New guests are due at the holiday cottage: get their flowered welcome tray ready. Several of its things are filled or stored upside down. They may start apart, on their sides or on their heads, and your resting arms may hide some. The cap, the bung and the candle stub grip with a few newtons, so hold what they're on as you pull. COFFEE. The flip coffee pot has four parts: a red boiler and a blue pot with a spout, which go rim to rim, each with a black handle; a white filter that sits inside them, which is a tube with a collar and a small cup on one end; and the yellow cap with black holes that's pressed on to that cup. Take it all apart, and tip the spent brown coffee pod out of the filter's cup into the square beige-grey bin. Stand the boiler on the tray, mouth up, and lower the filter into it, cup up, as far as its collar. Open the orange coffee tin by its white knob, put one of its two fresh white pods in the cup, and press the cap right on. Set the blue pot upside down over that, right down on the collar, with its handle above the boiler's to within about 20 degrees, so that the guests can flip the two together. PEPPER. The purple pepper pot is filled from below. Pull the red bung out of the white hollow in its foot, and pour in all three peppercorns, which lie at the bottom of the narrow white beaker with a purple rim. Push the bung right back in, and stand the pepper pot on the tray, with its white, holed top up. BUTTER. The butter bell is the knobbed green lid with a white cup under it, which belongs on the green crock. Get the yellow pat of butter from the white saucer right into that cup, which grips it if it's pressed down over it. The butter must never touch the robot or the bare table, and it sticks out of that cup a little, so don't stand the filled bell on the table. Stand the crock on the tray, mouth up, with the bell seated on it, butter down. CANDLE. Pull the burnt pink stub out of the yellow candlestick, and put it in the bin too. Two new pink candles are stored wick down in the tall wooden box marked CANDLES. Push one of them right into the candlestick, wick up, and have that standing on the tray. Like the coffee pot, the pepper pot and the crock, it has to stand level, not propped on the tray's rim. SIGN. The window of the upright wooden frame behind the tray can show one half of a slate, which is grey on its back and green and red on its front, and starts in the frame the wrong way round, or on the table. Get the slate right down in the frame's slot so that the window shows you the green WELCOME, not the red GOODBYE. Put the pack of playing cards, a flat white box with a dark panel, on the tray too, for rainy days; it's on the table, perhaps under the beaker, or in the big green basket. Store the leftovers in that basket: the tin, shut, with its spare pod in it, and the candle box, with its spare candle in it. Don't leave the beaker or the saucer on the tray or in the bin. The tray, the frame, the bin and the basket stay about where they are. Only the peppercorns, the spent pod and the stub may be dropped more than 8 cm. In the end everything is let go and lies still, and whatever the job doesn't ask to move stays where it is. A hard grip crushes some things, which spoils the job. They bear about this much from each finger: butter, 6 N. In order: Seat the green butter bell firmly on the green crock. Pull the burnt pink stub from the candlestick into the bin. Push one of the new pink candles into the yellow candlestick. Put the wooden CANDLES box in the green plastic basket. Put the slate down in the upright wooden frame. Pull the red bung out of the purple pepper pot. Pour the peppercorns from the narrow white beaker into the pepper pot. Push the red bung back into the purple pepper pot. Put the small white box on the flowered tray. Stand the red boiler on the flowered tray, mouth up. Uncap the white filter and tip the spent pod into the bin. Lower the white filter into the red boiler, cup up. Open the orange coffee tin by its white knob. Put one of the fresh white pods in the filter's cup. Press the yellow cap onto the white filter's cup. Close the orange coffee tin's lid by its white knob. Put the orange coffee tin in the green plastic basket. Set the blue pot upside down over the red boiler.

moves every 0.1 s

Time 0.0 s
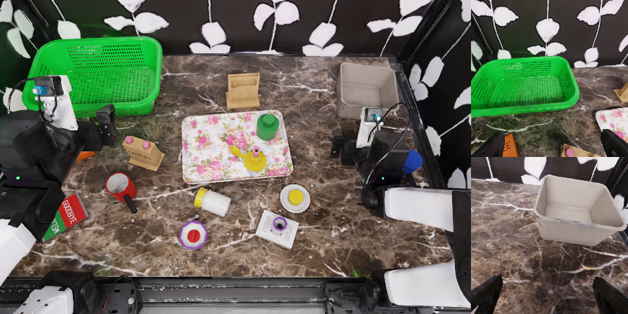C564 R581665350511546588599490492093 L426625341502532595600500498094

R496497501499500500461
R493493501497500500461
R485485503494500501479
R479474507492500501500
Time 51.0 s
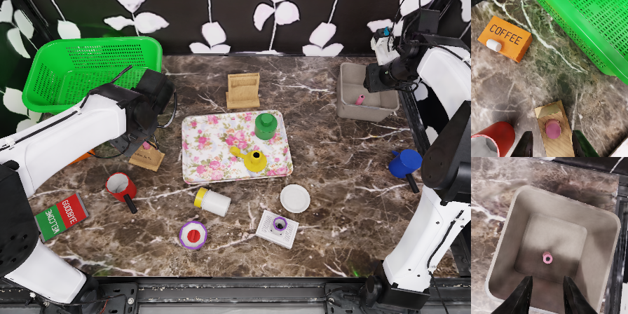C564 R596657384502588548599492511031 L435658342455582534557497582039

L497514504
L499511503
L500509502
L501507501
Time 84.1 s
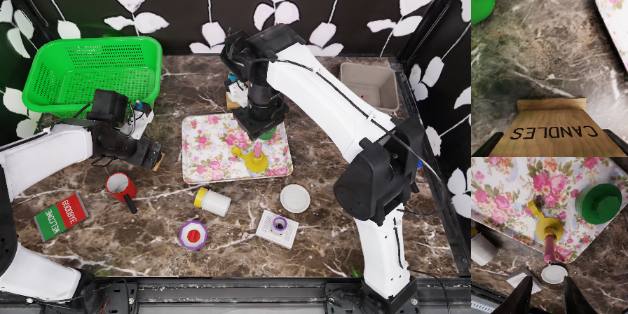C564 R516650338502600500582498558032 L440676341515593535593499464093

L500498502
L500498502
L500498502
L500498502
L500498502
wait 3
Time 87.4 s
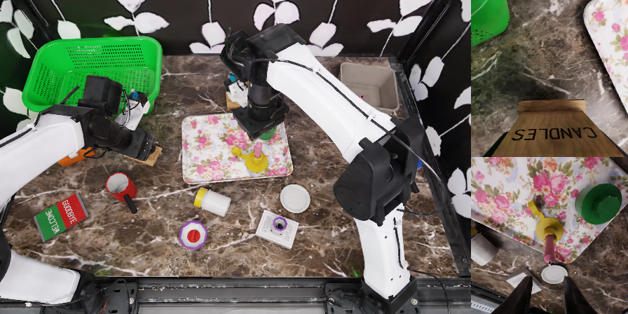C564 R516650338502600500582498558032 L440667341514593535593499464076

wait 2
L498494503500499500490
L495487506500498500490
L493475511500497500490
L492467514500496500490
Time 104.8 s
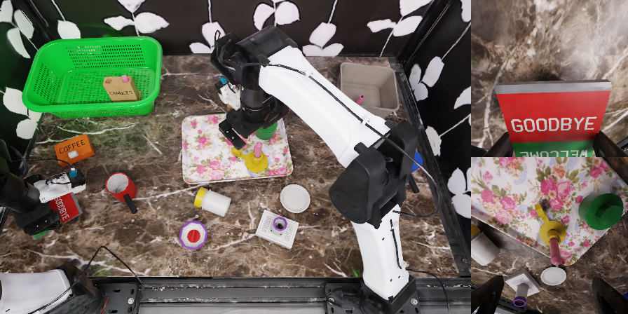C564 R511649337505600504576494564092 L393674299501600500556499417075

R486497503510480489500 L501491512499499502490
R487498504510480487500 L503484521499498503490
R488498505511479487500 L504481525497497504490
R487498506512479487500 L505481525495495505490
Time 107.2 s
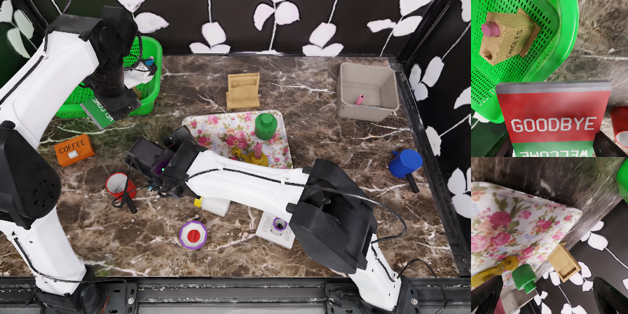C564 R478663336508567573443443559092 L429645358468593521563537432075

R473484508517479495500 L529502519511492507490
R475481509516481497500 L531503518512492506490
R476479509515484499500 L531504517513492506490
R483476508512490501500 L532506514514492505490
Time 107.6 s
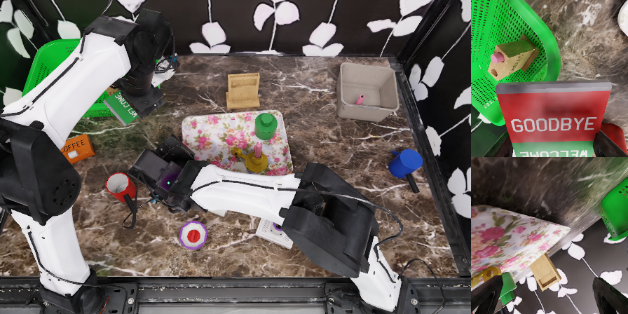C564 R473666337498561579428444541093 L442645360465589527564544437075

R488473507510495503500 L533507514515493504490
R492473506508498504500 L534508512516493503490
R495476505507500504500 L534510510516493503490
R497477504506500504500 L534514506516493502490
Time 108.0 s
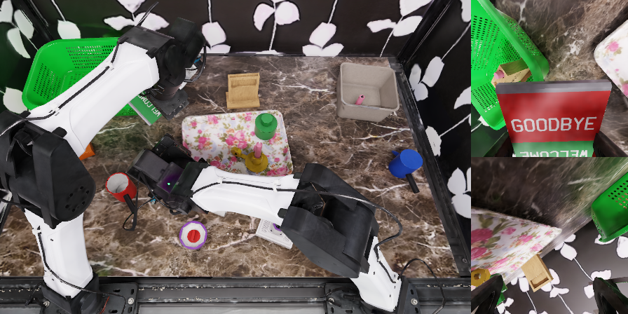C564 R471665338495558581426443536093 L455645361465586538566552445075

R498478503505501504500 L533519503515493502490
R499481502504501504500 L532522500514493502490
R499487502503501503500 L531521499515493501490
R500495501 L519517502512493501490
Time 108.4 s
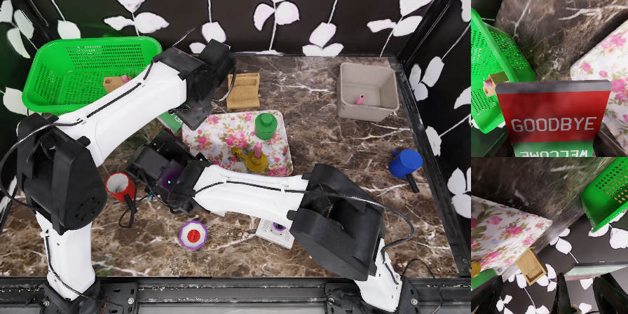C564 R470659338493554584429438534093 L468650359465582546567556451075

L515516501512494501490
R501503499 L513514501511494501490
R500503499 L512515499510494502490
R500503499 L510512500509495502490
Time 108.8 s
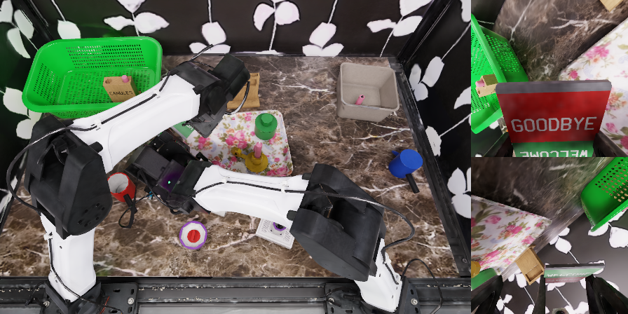C564 R470659338493554584429438534093 L473653357466580550570557457075

R500503500 L509512501509496502490
R500503500 L504514501507496503490
R500502500 L502513501507496503490
R500502500 L503512501507497503490
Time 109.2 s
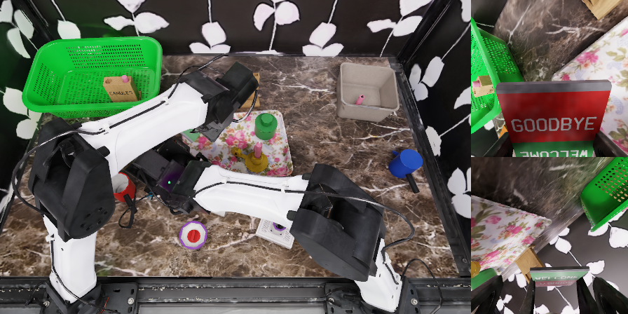C564 R470659338493554584429438534093 L477654355467578553571557459076

R500502500 L503512501506497503490
R500502500 L503511501506497503490
R500502500 L503510501506497503490
R500502500 L500510502506497503490
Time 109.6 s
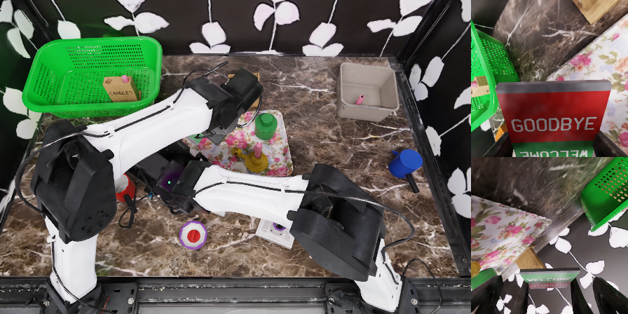C564 R470659338493554584429438534093 L479655354468577554572557461076

R500502500 L498510502505497504490
R500502500 L496509504504497504490
R500502500 L495507505504497504490
R500502500 L495507504504498504490
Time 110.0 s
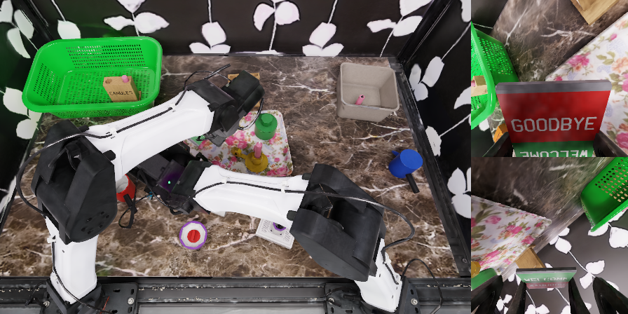C564 R470659338493554584429438534093 L479656354468577555572558462076

R500502500 L495507504504498504490
R500502500 L496507503503498504490
L497504503502498503490
L499501502
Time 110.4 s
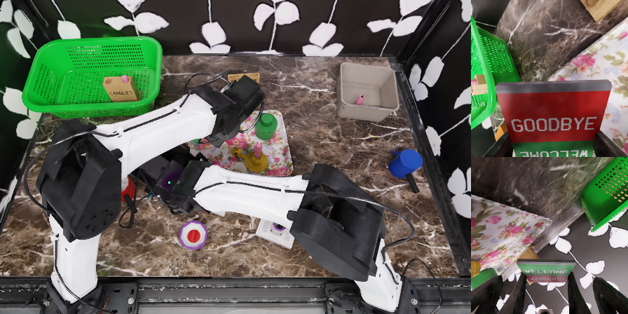C564 R470659338493554584429439534093 L478658355464574556571561465076

hold
L501497500
L501498500
L501498500
L501498500
L501498500
L501498500
L501498500
L501498500
R500506506
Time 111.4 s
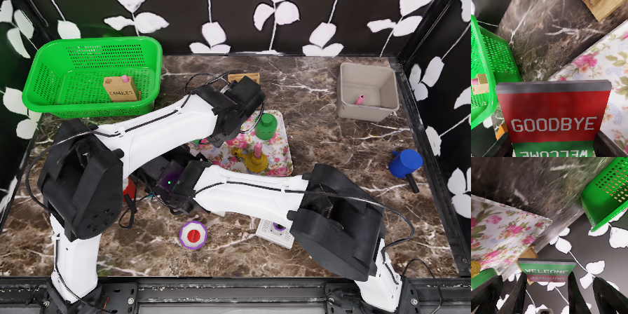C564 R470659338493554584429439534093 L478658355463574557571562465076

R500509510500501500500
R500509512
R498506513
R497500514502501503500
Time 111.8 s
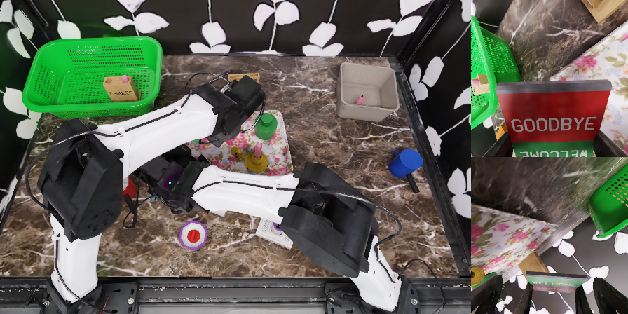C564 R471664340495556583427441535093 L478658355463574557571562466076

R495497514502501503500
R495497513502500503500
R496498512502500503500
R497499513502500503500
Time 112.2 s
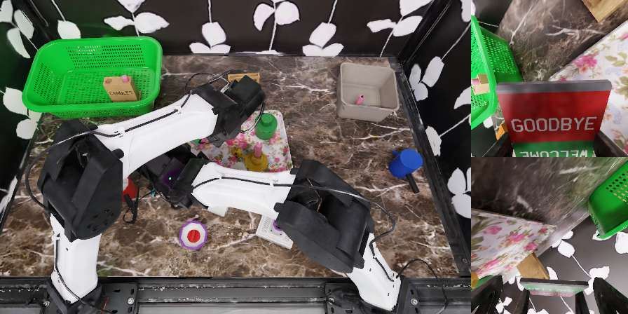C564 R470665342495555583428440535093 L478658355463574557571562465076

R497499512
R497498510
R496496507
R496494506
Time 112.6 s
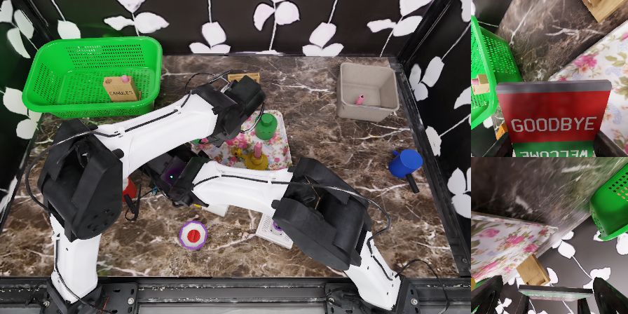C564 R470666344495555583428440535093 L478658355463574556571562465076

R496494505
R497495505
R498496505
R499497503
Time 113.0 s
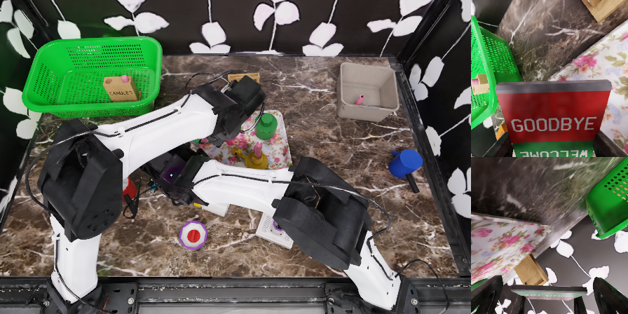C564 R469665345494554584429439534093 L478658355463574556571562465076

R499499502
hold
hold
hold
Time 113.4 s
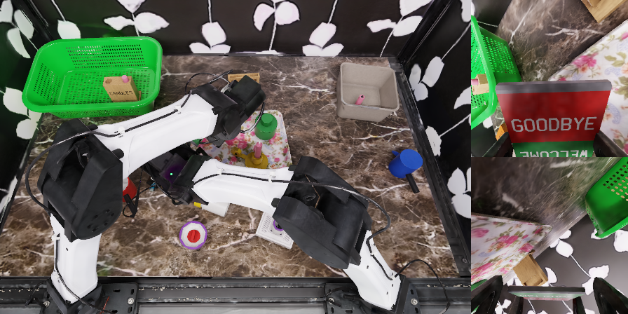C564 R469664345494553584429438534093 L478658355463574556571562465076

hold
R500500499499500500471
R500500499499500500471
R500500499500500499484
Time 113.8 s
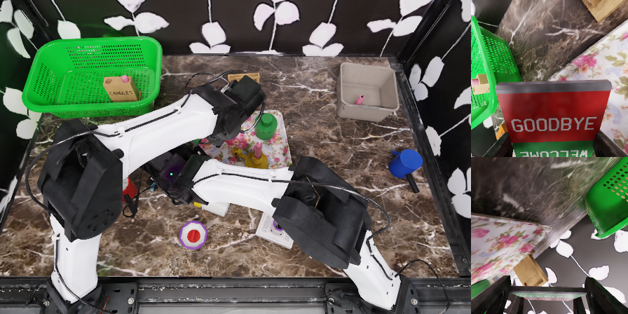C564 R469664345494554584429438534076 L478658355463574556571562465076

R500499500500500500489
R500499500500500500489
R500499500500500500489
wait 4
L500500500500500500518
L500500500500500500518
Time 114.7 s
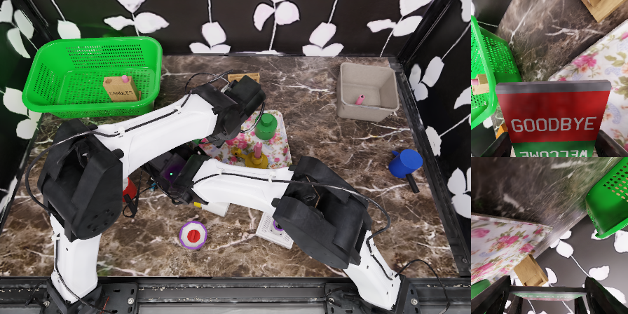C564 R469664345494554584429438534076 L478658355463574556571562465085

L500500500500500500513
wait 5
L502495497
L504491493
L508482486
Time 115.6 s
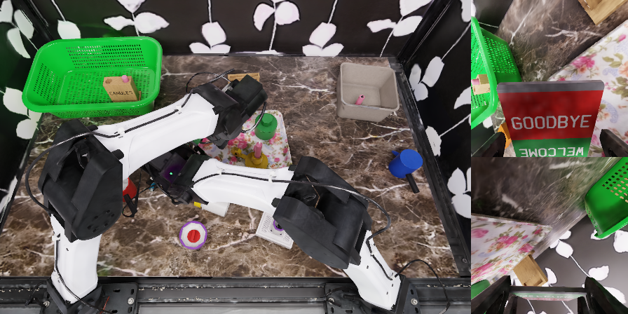C564 R469664345493554584429438534076 L480657354464574557571561465092

L511475479
L509466484
L506459491500499501500
L497457504500500499500
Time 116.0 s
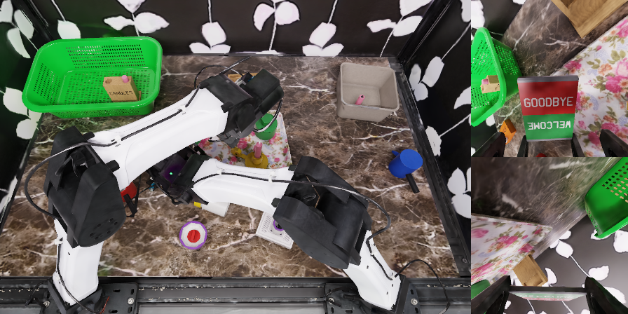C564 R469664345493554584429438534076 L486645351468574559573559465092

L491462512498501499500
L484475521497506496500
L480482528496510493500
L480491531497514489500
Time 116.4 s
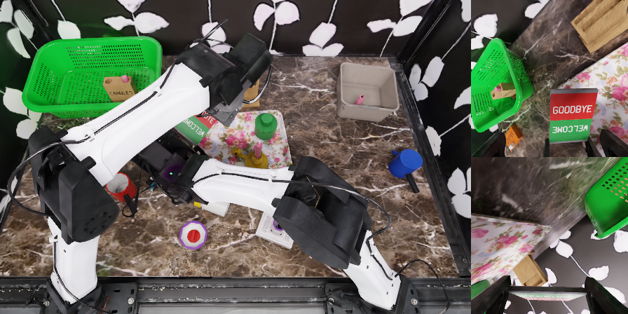C564 R469664345493554584429438534076 L482636358475576560576554464092

L485492532499517484500
L490495529501520481500
L495498527502522479500
R504499500500502502490 L497501523503523478500
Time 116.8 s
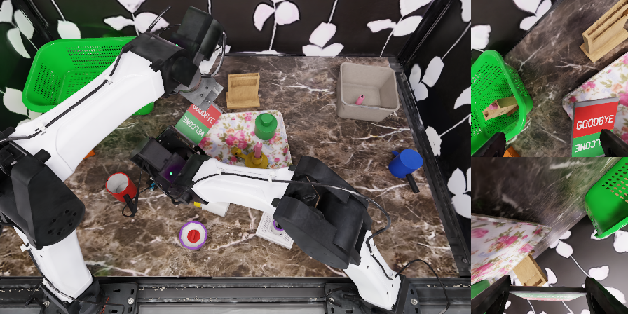C564 R469664345493554584429438534076 L474635366496580560579539453092

R507498500499503505490 L498500520504523477500
R513493501499506510490 L497499516505523476500
R517486502499509516490 L496497512506523475500
R519474505499512523490 L493500505507523475500
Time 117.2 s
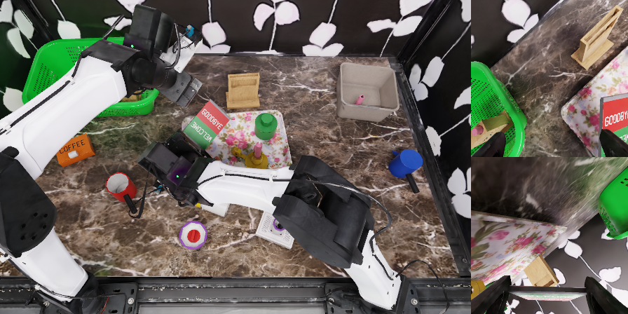C564 R475668344497556583433438540076 L468638370522578558578522442092

R518464507500514529490 L490504499507523475500
R516462508500514532490 L489510492508522477500
R516466508499514532490 L490512489508521479500
R515471508498514531490 L492515485509520481500
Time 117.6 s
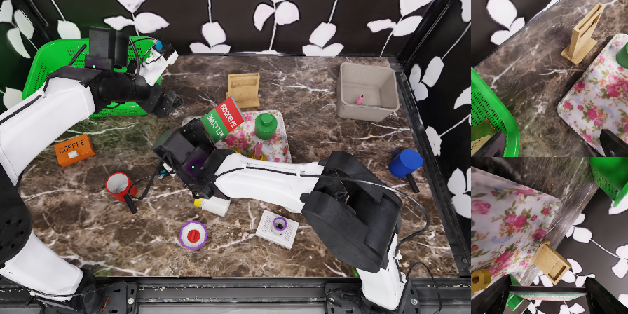C564 R482661347497556583455425549076 L459646367545571554573506432092

R514473508498513531490 L493514484510519483500
R513473509499513531490 L493514483510516485500
R513471509499513532490 L493513483510515487500
R511470511499513532490 L498503489510512490500
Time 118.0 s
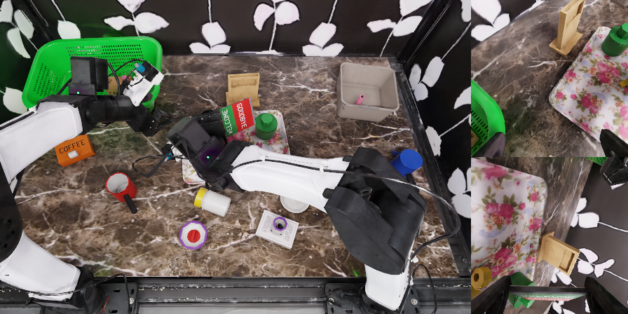C564 R489657350496556583481418555076 L454655361559564550566497425092

R511469512499513532490 L502495495509509493500
R510470513499513532490 L506489499509507495500
R510471513499513532490 L505491499507506497500
R510472514499513532490 L503494498505505498500
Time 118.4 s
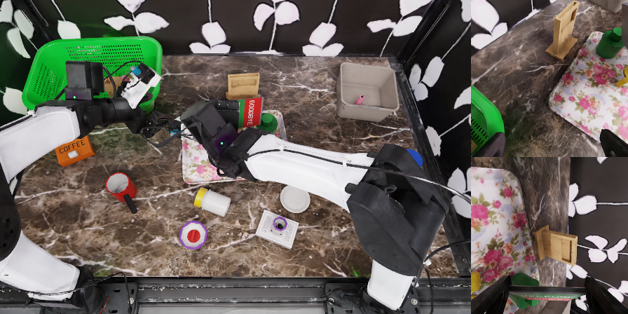C564 R494652355495556583510418556076 L455654361563560550563498422092

R509472514500513532490 L502496497504504498500
R509471515500513532490 L501497497503503499500
R508470515500513532490 L500498498
R509470516500513532490
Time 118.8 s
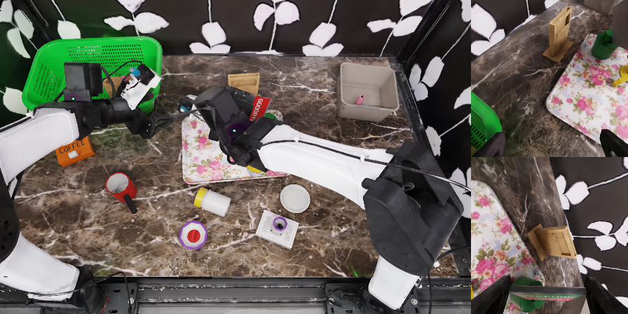C564 R499647359494555583537424553076 L456653361565557550561500420092

R510469518500513532490
R510468520500513532490
R509468520500513532490
R508467520500512532490
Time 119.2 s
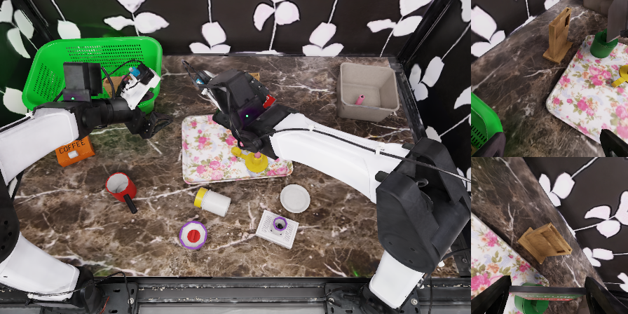C564 R504643365493555584562437547076 L456652361565557550560501420092

R508466520501512532490
R507464520501512532490
R505461521502511532490
R503460522502511532490
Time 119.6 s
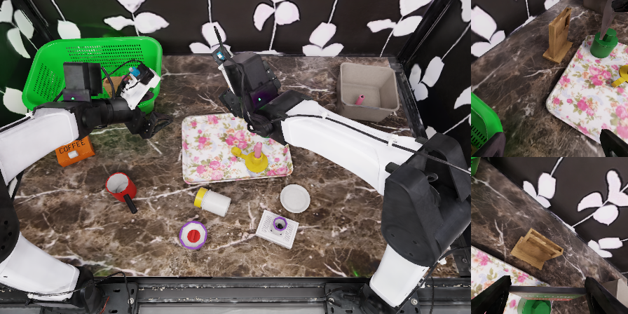C564 R509638372492553584581454536076 L456652361565557550560501420092

R502461523502511532490
R502463524501511532490
R501467525501511532490
R500472527500510531490
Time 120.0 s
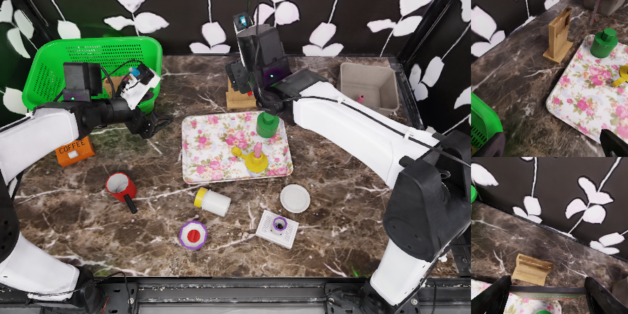C564 R512628379491548587595477523075 L456652361565557550560501420092

R500477528499510530490
R499479529498509529490
R498479526499508527490
R496482520499505522490
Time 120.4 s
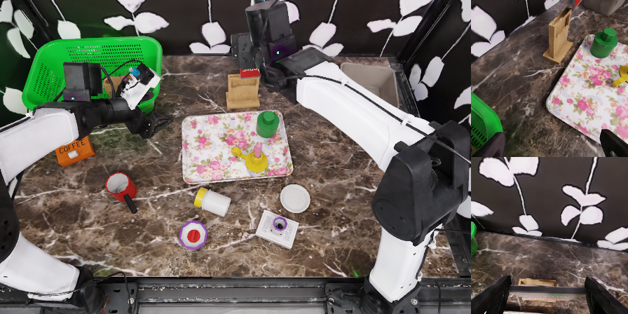C564 R514623388490547588599500511076 L456652361565557550560501420092

R493489516499503518490
R490494515500502514490
R490496515500501512490
R492499511500500510490
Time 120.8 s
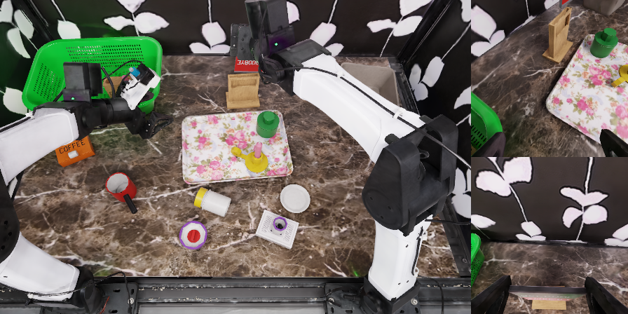C564 R513623392489547588599510507076 L456653360565557550560500420092

R493498508501500508490
R494497506502499507490
R494497506502499506490
R494499505503498505490
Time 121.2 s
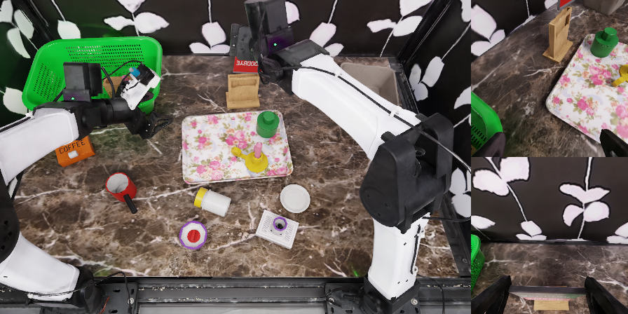C564 R513625393489547587599512506076 L455653361565557550560500420092

R494501505502498505490
R494500505502498505490
R494498505502498505490
R494497505503498505490
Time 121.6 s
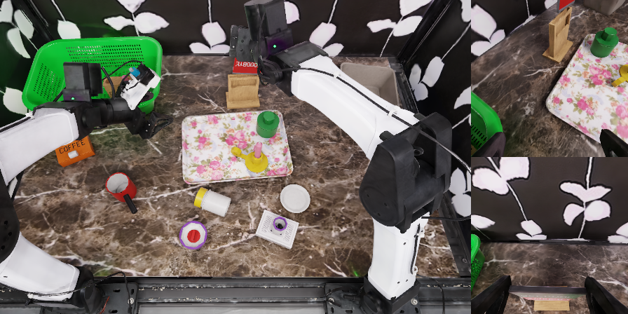C564 R513626393489547587599512506076 L455653361565557550560500420092

R495497505502499505490
R495497504502499504490
R495497504502498504490
R495496504502498504490
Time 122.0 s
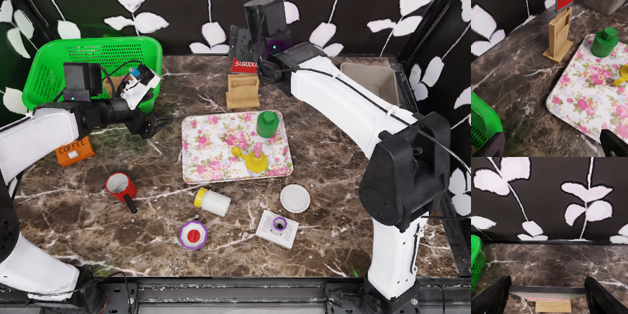C564 R512626394487546588599514507076 L455653361565557550560500420092

R496496503502499503490
R498497502
R499499500
hold
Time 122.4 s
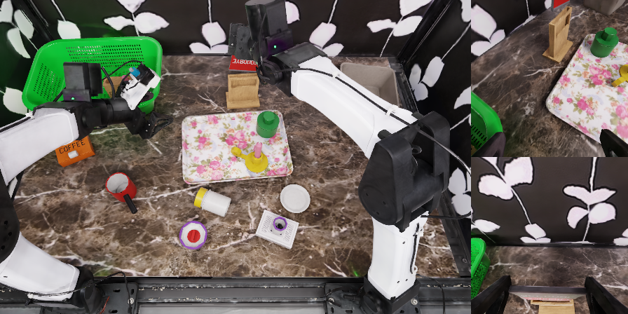C564 R512625394486545588598516508076 L455653361565557550560500420092

hold
hold
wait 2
R500502499
hold
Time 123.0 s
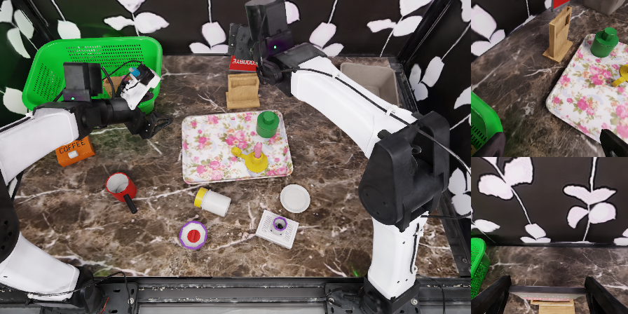C564 R512625394486545588598516508076 L455653361565557550560500420092

R500501499
R501501500
hold
R501500500
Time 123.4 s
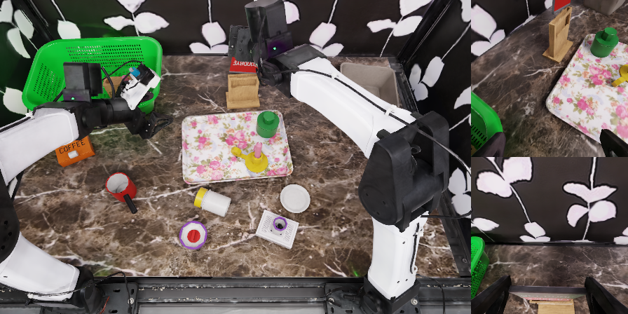C564 R512626394486545588598516508076 L455653361565557550560500420092

hold
hold
R500497500
R501497500
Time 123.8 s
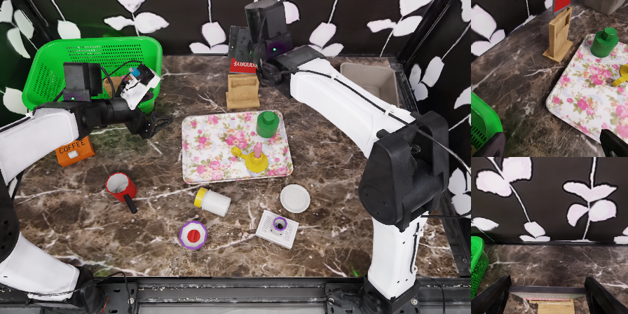C564 R512627394486545588598516508076 L455653361565557550560500420092

R501497500
R501498499
R501497499
R501497499
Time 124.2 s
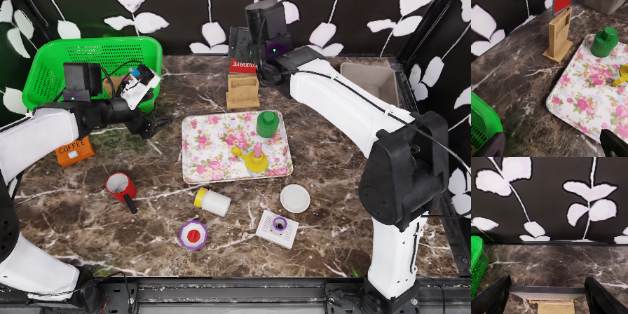C564 R512627394486545588598516508076 L455653361565557550561500420092

R500496500
R500496500
R500496500
R501496500
R501496500
R501496500
R500499500
R500501500
hold
R500503500
R500504500499500500490
